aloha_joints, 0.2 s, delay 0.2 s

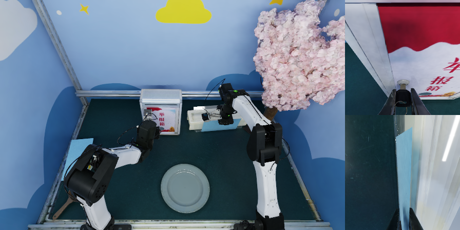R joints 10 135 125 -67 1 -85, 504 -219 92, 22 2 -98, 97 9 22, 13. L joints -27 101 49 27 -25 -11, 457 150 138, 92 -1 -38, -1 -100 -1, 20. Camera -125 56 895, 64 -2 -76, -1 -100 1
[-0.463, 1.760, 0.864, 0.470, -0.428, -0.187, 0.22, 0.180, 2.356, 2.174, -1.170, 0.026, -1.484, 0.14]

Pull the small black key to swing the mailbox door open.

[-0.463, 1.760, 0.864, 0.470, -0.428, -0.187, 0.00, 0.180, 2.355, 2.169, -1.152, 0.022, -1.489, 0.15]
